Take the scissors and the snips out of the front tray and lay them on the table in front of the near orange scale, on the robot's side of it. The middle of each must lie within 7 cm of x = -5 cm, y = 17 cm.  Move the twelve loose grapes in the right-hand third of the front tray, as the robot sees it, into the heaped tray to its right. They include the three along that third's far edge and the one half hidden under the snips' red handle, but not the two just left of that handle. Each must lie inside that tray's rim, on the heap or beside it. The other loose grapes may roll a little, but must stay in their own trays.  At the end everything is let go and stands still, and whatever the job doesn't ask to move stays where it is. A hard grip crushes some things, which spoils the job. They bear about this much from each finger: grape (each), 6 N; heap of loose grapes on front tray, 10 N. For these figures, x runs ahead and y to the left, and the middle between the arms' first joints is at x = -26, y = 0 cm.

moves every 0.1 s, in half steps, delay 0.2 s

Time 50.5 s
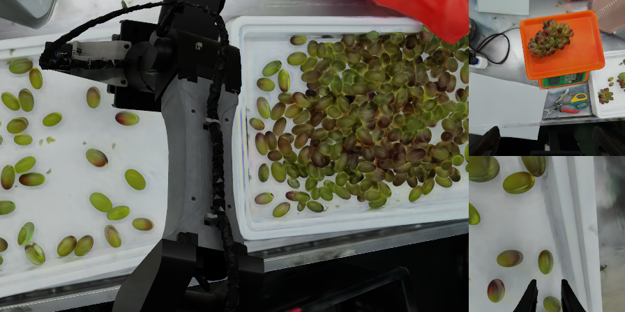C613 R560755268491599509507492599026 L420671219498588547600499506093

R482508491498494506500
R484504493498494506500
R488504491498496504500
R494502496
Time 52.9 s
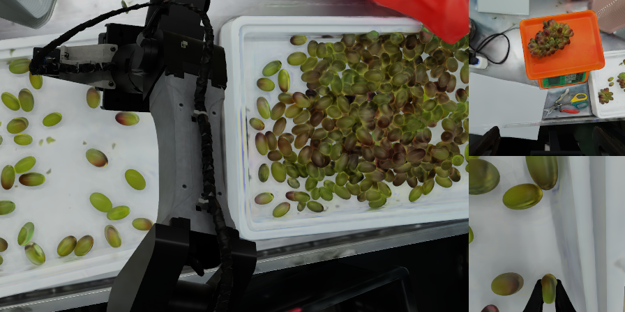C613 R557761267487599507504493600014 L420671219498588547600499506093

hold
R504490502
R504482502
R506472500
R508462496
R506464496
R504468496
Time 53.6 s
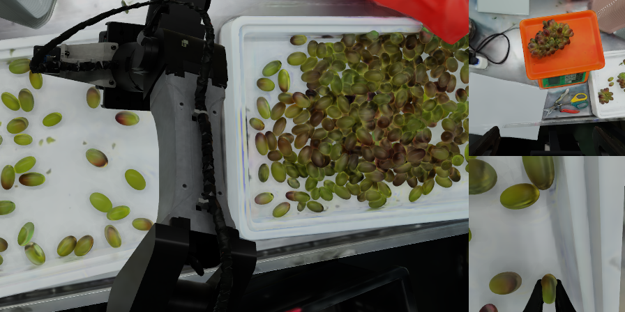C613 R557760268487599507504494600014 L420671219498588547600499506093

R504470498
R504470500
R506470502
R504470502
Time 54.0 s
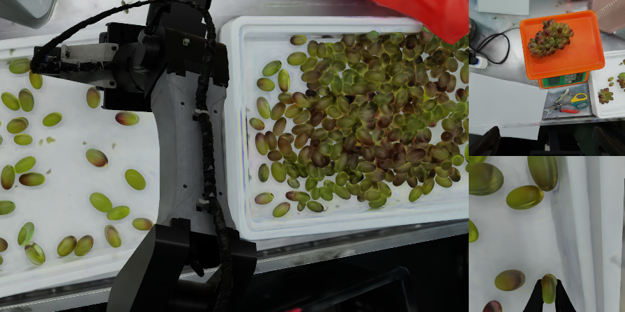C613 R557760267487599506504495600014 L420671219498588547600499506093

R504470504
R506472506506500498500
R506476506506500498500
R504484506
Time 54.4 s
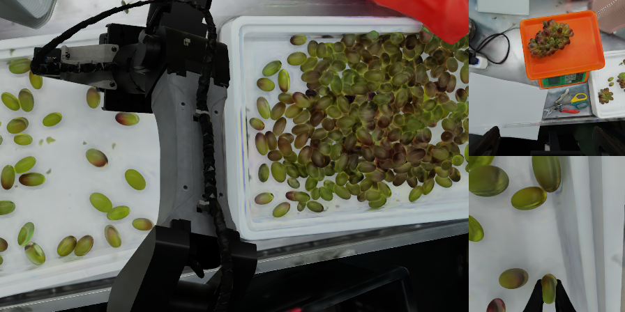C613 R557758266487599505504495600014 L420671219498588547600499506093

R502498500
R500506498
R500506498
R500506498
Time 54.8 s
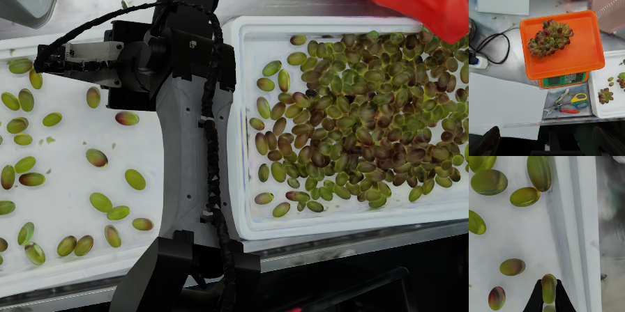C613 R558755267487599508504493600014 L420671219498588547600499506093

R500506498
R500506498
R500506498
R500506498
R500506498
R500506498
R512488495498504500500
R525468489498506498500
R549458482496512498500
R565448479494518496500
R579446482496522494500
R583450480496522492500
R583460476494524490500
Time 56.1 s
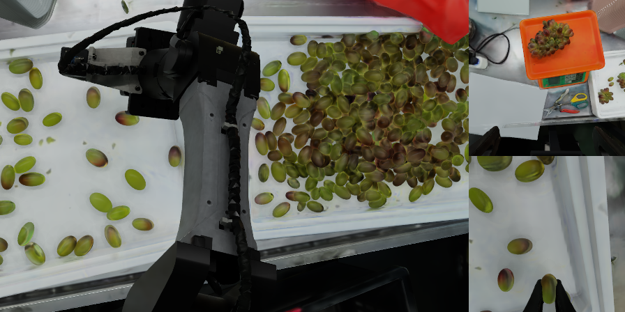C613 R566752265487599506512495599014 L420671219498588547600499506093

R583468474492524490500
R583472474492524490500
R583478474492524490500
R583488470490524492500
